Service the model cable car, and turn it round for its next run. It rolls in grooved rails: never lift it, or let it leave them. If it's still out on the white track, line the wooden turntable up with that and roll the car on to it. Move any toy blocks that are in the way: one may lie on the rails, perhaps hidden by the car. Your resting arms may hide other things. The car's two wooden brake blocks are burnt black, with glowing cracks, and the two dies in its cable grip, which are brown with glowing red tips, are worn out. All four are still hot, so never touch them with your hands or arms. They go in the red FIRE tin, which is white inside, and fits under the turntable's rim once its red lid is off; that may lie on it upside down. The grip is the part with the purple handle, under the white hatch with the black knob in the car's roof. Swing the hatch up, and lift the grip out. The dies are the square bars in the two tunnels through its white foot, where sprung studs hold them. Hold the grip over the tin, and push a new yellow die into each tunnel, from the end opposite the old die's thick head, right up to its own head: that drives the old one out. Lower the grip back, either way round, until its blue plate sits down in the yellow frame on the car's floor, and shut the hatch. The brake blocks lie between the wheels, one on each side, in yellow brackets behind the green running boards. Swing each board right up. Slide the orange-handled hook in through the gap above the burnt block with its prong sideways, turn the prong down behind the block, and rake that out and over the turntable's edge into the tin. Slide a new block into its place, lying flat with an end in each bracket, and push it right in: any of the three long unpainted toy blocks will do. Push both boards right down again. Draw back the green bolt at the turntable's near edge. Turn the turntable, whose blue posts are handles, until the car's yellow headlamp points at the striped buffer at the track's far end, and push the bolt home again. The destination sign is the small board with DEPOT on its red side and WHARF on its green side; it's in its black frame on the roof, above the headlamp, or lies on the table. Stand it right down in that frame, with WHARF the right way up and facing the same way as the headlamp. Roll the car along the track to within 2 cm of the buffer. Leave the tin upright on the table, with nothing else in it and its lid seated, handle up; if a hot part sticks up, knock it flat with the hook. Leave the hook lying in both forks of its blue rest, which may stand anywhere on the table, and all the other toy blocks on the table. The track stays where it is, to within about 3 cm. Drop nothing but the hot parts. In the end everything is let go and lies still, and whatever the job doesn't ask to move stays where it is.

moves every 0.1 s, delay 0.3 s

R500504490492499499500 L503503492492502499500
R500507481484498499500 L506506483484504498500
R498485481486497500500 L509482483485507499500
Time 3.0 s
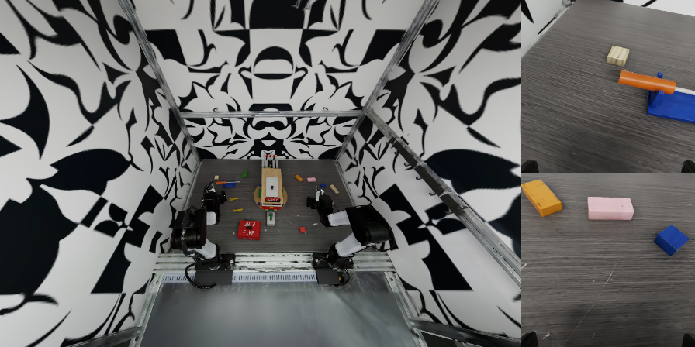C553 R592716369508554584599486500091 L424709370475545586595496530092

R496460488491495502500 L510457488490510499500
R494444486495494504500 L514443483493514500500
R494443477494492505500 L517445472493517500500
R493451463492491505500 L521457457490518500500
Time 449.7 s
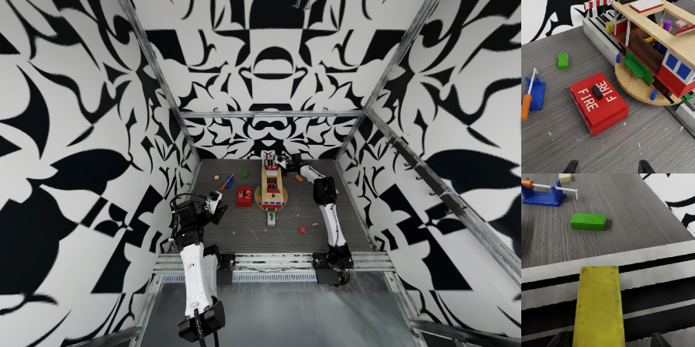C553 R520709422411543516517500598051 L452667329548545575584500446037

hold
hold
R501500500500500500460
R501500500500500500460
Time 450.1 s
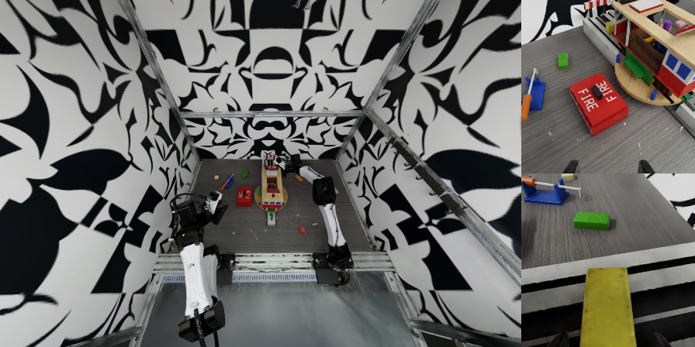C553 R519710421411543515516500599051 L452667329548545575584500446037

R501500500500500500468
R501500500500500500473
R501500500500500500473
R500500500500500500473
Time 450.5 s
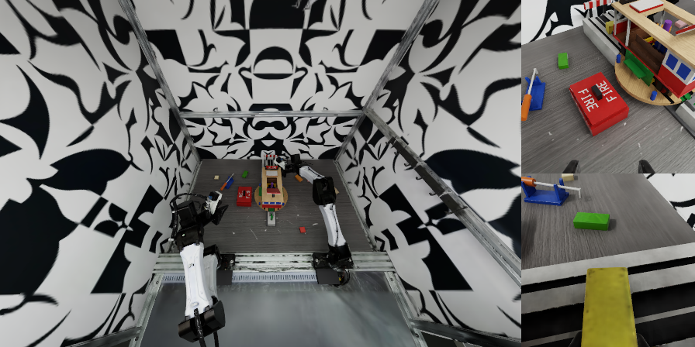C553 R519710421411543515516499599028 L452667329548545575584500446037

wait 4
R500497499499500500490
R501495497498500500490
R500489498
R500482499500500500490
R500482499
R500483499
R500483499
R500483499
R500483499
R501482500
R500483500
R500484500
R499484501
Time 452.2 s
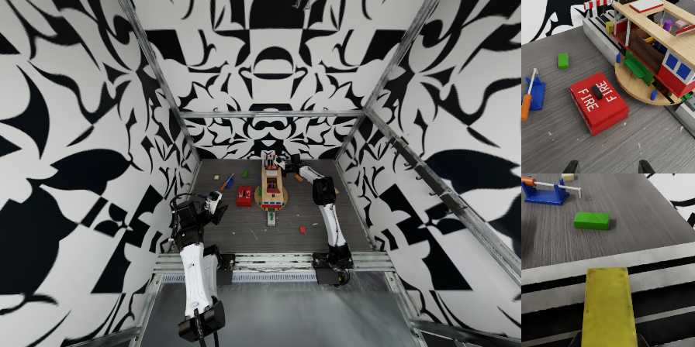C553 R519710421411543515516500599028 L452667329548545575584500446037

R500485502503500501490
R500486503503500501490
R499488503503500501490
R499491503503499501490
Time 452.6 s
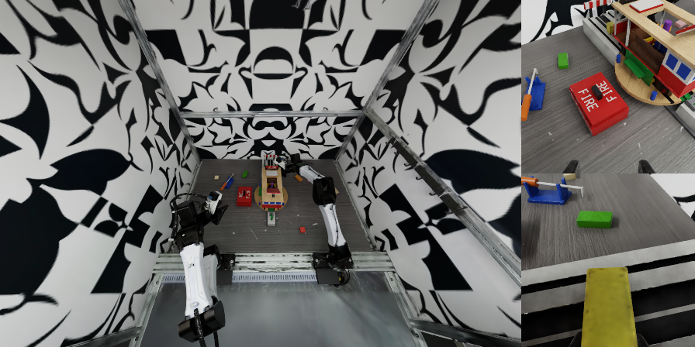C553 R519709420411544513516503599028 L452667329548545575584500446037

R499496501
hold
R500503499
R500503499
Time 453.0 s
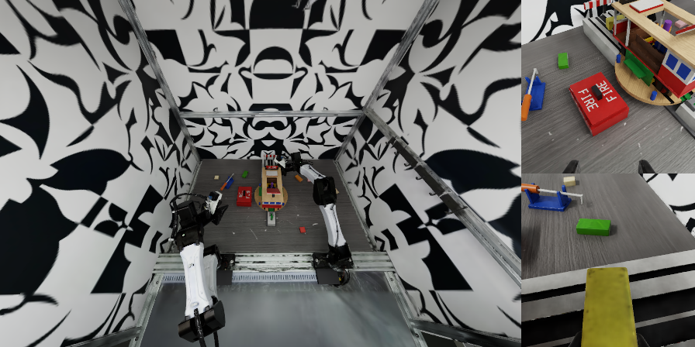C553 R519706421411543515516500599028 L452667329548545575584500446037

R500503499
R499503499
R500503499
R499503499
R500502499
R499502499
R500503499
R500495499
R500487499
R500488499
R500490499
R500495499498502500490
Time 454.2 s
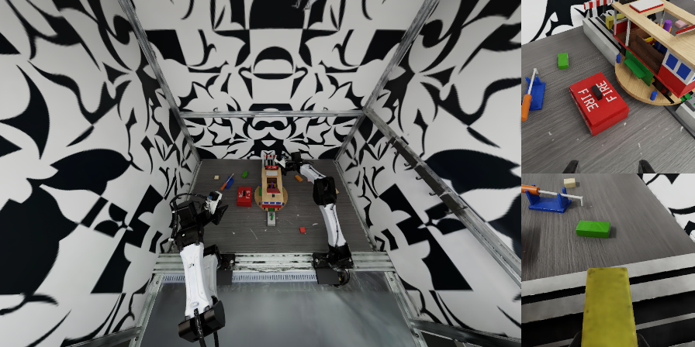C553 R519705421411543515516500599028 L452667329548545575584500446037

R501497500496503499490
R507483516498511499490
R513469532500518499490
R523446548505530501490
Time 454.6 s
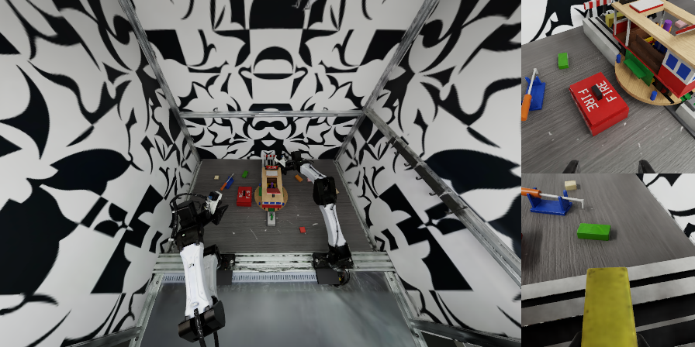C553 R519704421411543514516501599028 L452667329548545575584500446037

R532427557510540503490
R543436550509548504490
R550448541508553505490
R554474528506557507490
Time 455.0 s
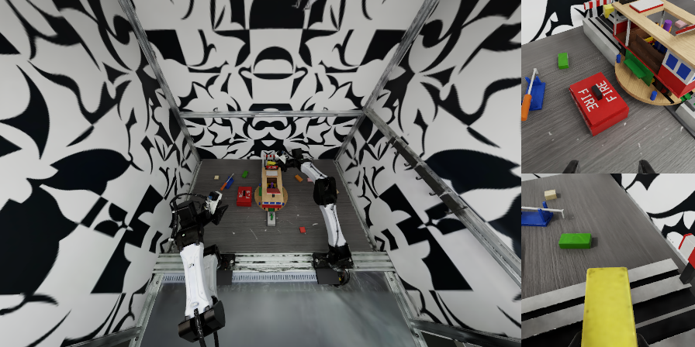C553 R521697428414544527530501595028 L452667329548545575584500446037

R558493522506559508490
R555516510506558508490
R548526500507555508490
R535536488507547507490
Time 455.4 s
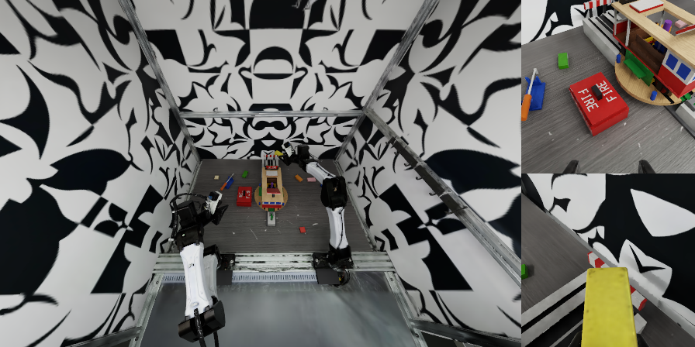C553 R535685435435542564569498572028 L452667329548545575584500446037

R527538482508541506490
R518534481508531504490
R511533482508524503490
R510529490507517502490
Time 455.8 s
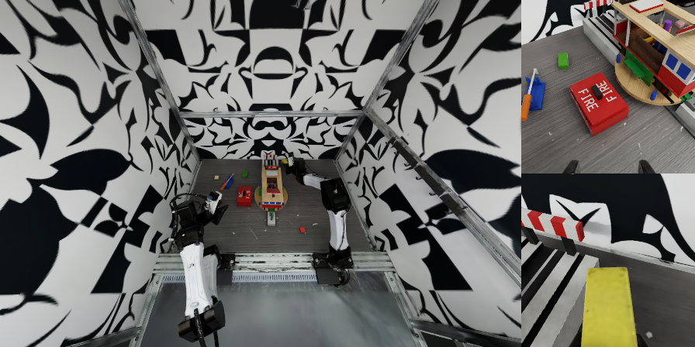C553 R546704428469547583594500535028 L452667329548545575584500446037

R511533495504513501490
R513529499503510500490
R512521500502508500490
R511513500503507500490
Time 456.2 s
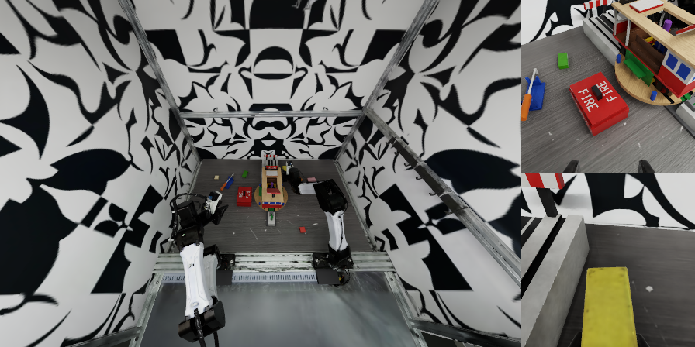C553 R546714421483545588598500519028 L452667329548545575584500446037

R510509500503507501490
R510510500502507500490
R511512500502506500490
R509512499501505500490
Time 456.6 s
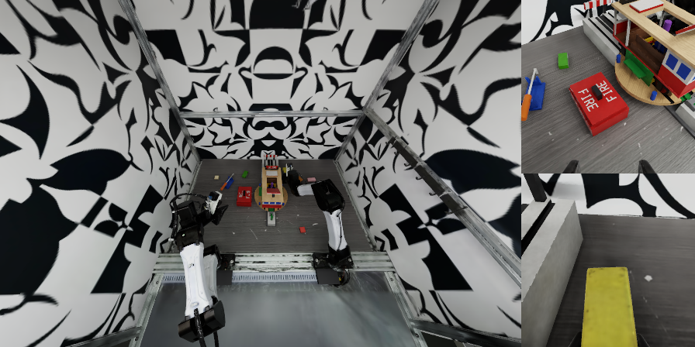C553 R547717421485545588599500517028 L452667329548545575584500446037

R506510499501504500490
R503503500
R501497501
R500496501
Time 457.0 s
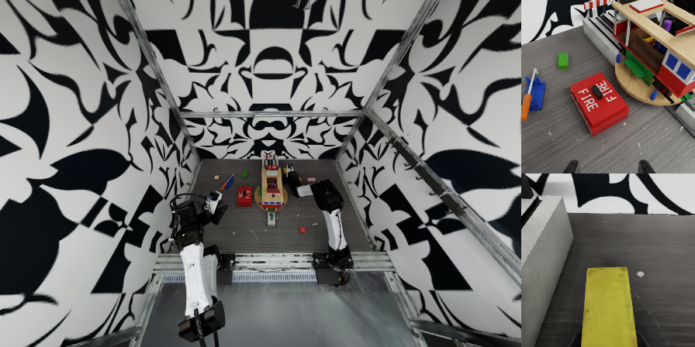C553 R549720420489544589599500513028 L452667329548545575584500446037

R499498500
hold
hold
hold
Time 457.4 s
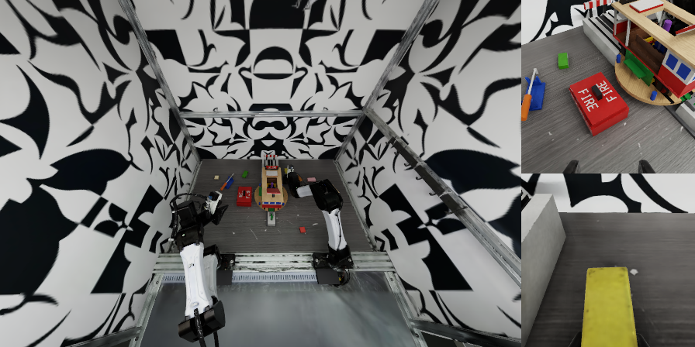C553 R550720420491542590599500510028 L452667329548545575584500446037

R499503500
R499506500
R499508500
R499511500
R499512500
R499510500
R499506500
R499503500
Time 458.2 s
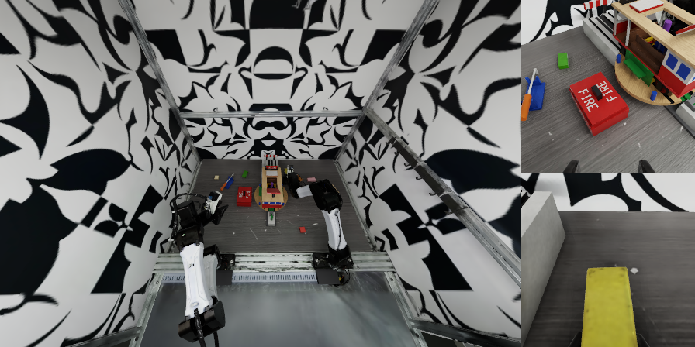C553 R550721420491542590599500510028 L452667329548545575584500446037

R498503500
R499503500
R499504500499499500534
R499503500499499500534
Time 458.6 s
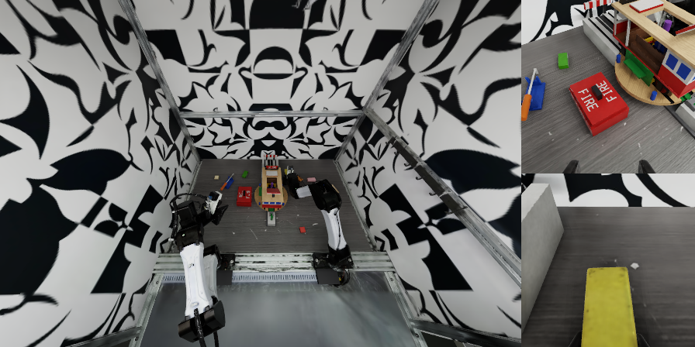C553 R550723420491542590599500510028 L452667329548545575584500446037

R499503500499499500528
R499502500
hold
hold
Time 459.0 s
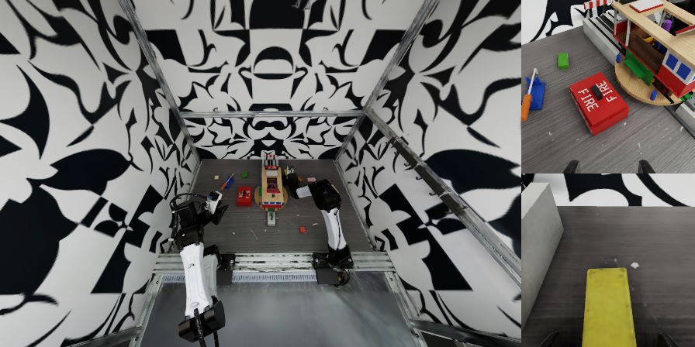C553 R550723420491542590599500510060 L452667329548545575584500446037

hold
hold
hold
hold
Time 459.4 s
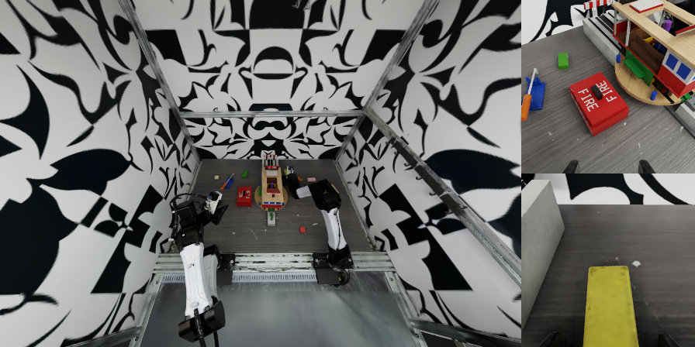C553 R550723420490543590599500511060 L452667329548545575584500446037

R500493499 L498499506500492500500
R501486498498500499500 L495499511500485500500
R499481498498499498500 L504497511501485500500
R497474498498497499500 L509498511502485499500
R498461495500494499500 L511497511503486498500
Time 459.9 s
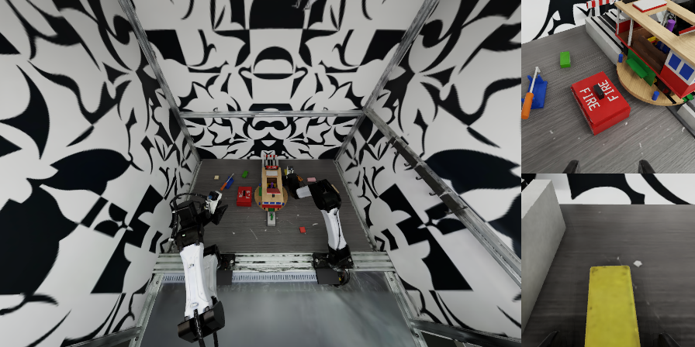C553 R550724420490543590599500511060 L453667329546545576585500448037

R500449493502492500500 L510495512504484498500
R506439477503489500500 L508492513505482497500
R514436463502488500500 L509490514507482496500
R520444449500487499500 L509489515508480495500
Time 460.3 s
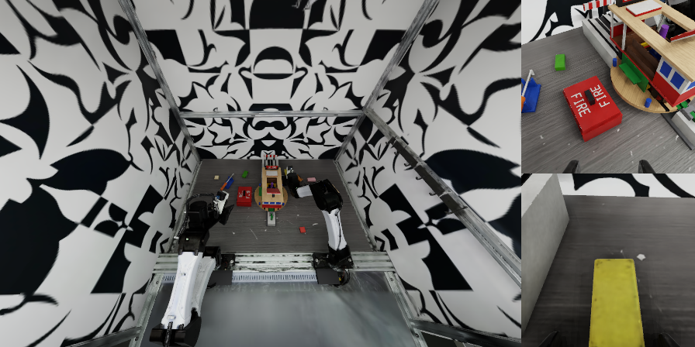C553 R549722419488547587599500514060 L460667329544546578587500451037

R519451444500487499500 L511488516508479494500
R518461439498486498500 L518486516508478492500
R517470436497486498500 L521486516508476491500
R518475434496486498500 L532487513508477491500
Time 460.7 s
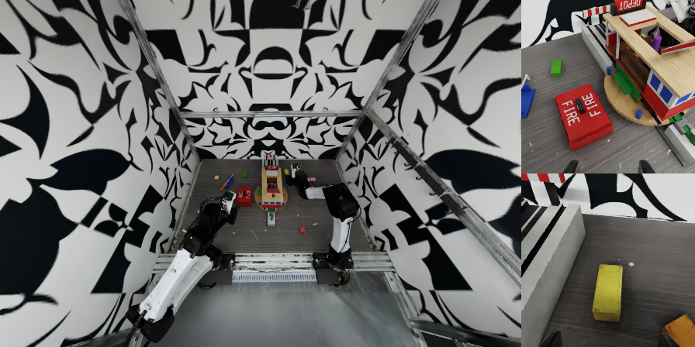C553 R554706408478546586597500524060 L469666330541543581589500455037

R518478432495486498500 L541486511508478491500
R518481430494486498500 L549483510508479492500
R517484429494485499500 L552478510509480491500
R515488427493485499500 L549476509510482491500
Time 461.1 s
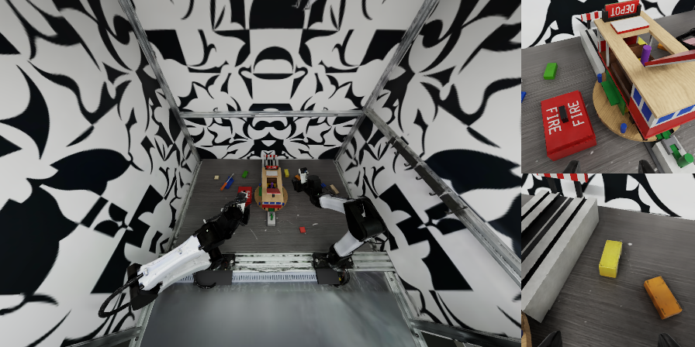C553 R560696388469548582594501535060 L483669330533542584593501463037

R514492425491485499500 L545477508509485491500
R511493423491484500500 L535477507508488492500
R510494421490483500500 L528480506506491493500
R510492423492484500500 L513484503505493495500
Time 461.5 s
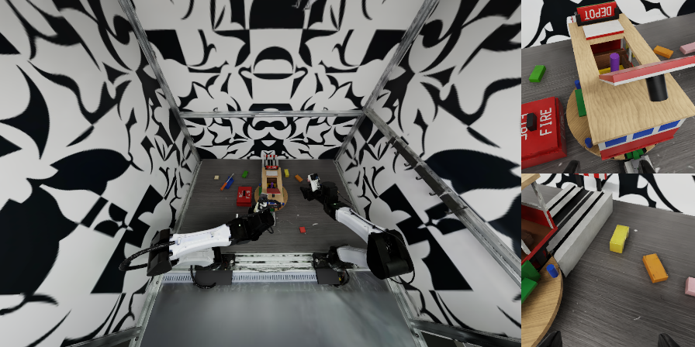C553 R567686369460548578589501545060 L504670331523541588596505472037

R510489425494485501500 L503487502505494496500
R510484437497489501500 L497489501504495497500
R510476448500492501500 L496490502504495498500
R505476464501494501500 L497491501503496498500
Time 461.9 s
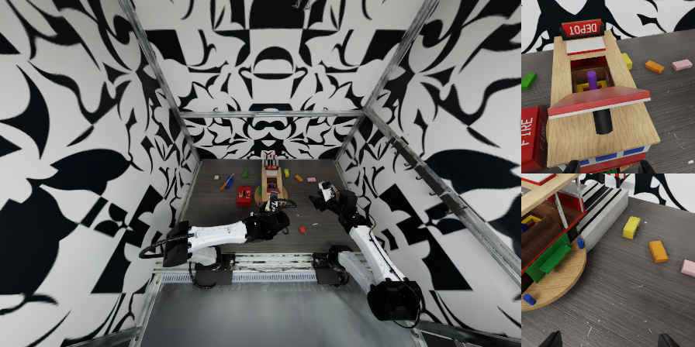C553 R574678349453548574584501553060 L514667333520538590597502477037

R503483474500496501500 L497491501503496498500
R496493481499495501500 L498492501503497499500
R493496485499495501500 L498495501
R492497489499495501500 L499498500
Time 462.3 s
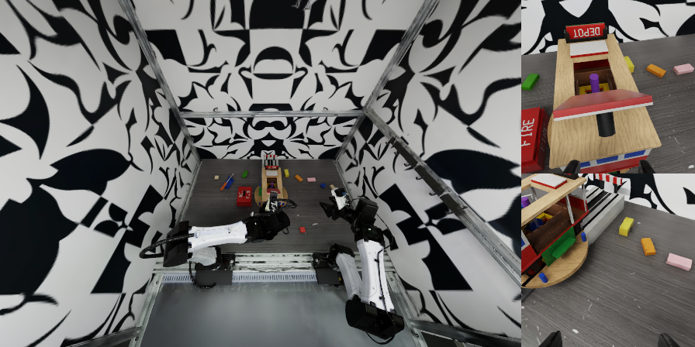C553 R582669338453546576585498553060 L513666333519536591598500479037

R493495491500496501500
R494495492500497501500
R495495493
R496496494
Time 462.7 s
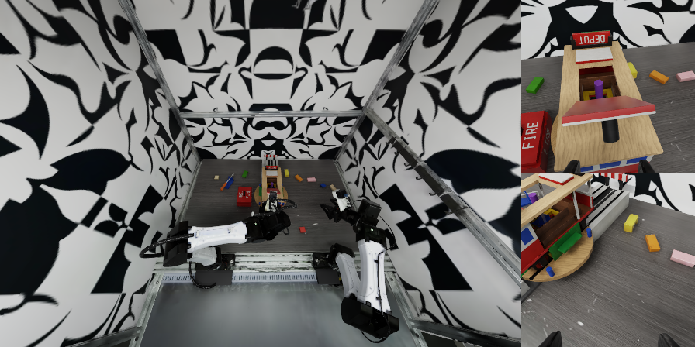C553 R582669335451547574583499555060 L513665333517534593598500482037

R497497496
R498499498
hold
hold
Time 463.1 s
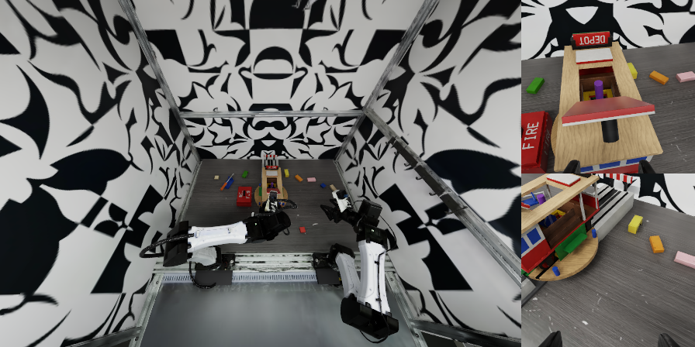C553 R580668334450546573582500557060 L513665333517533593598500482037

hold
L504501509500501499500
L507500518501502498500
L506508523499502501500
L501516524497502504500
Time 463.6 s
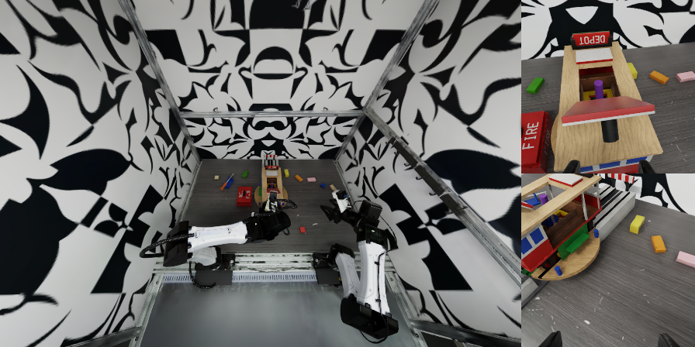C553 R580668333449546573582500557060 L513665333517533593598500482037

L501512519494504506500
L502504515492505506500
L504491519490505504500
L504483525489505503500
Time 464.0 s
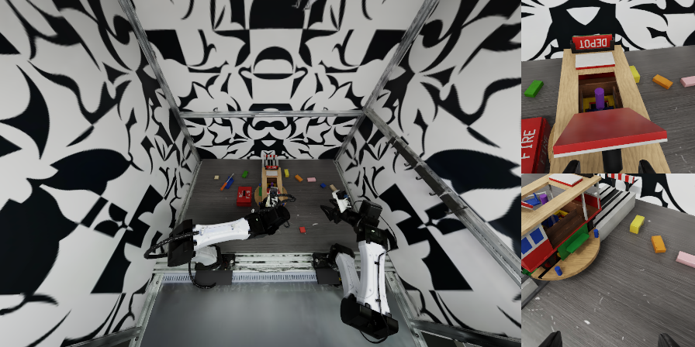C553 R580668333449546573582500557060 L513666339516534593599501483037

L502487531488504503500
L501494532487504505500
L501505533487505506500
L501510533486505506500
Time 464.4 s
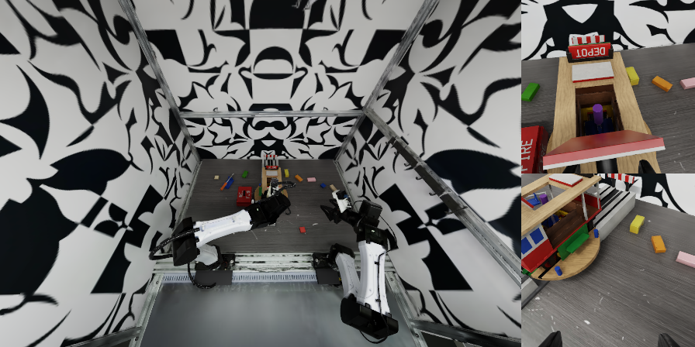C553 R580668333449546573582500557060 L515660347517540590598499482037

L501516533486505505500
L501519533487504504500
L501524529487504504500
L501527526487504503500
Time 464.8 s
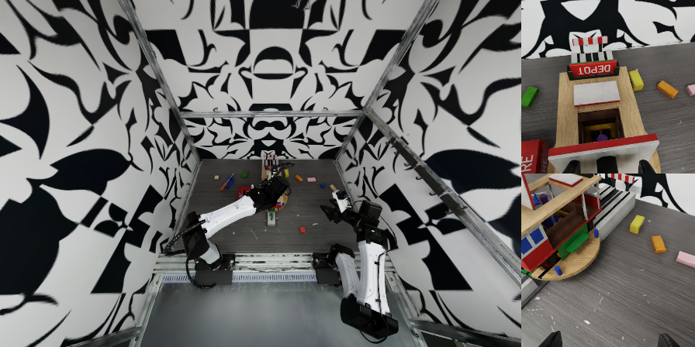C553 R580668333449546573582500557060 L515658360515549586599498483037

L501530522487503503500
L500532520488503502500
L499531514489503502500
L498530510490503502500
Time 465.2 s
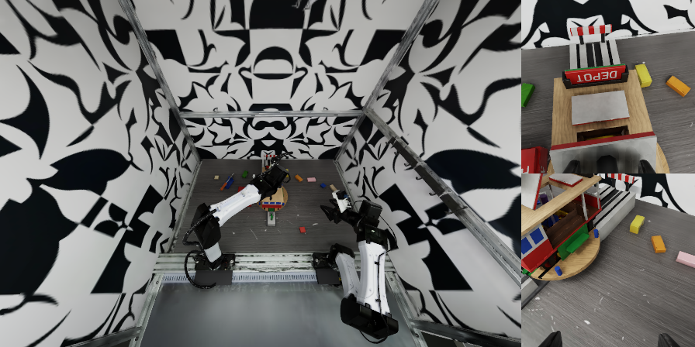C553 R580668333449546573582500557060 L515663372514559580599499484037

L499523505492502502500
L499517503494502501500
L499510502496502501500
L498506501497502500500
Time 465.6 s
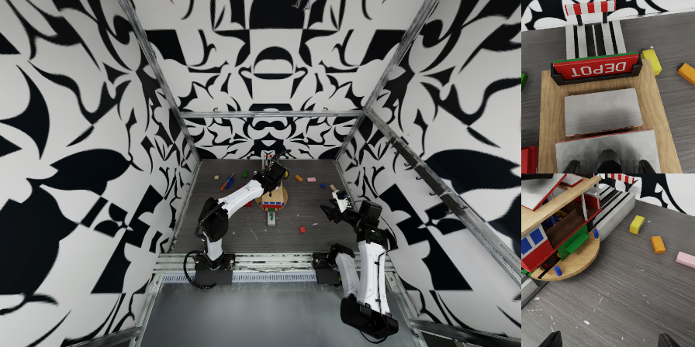C553 R580668333449546573582500557060 L515673377512566574599500484037

L498504501
L498504501
L497504501
L497504501
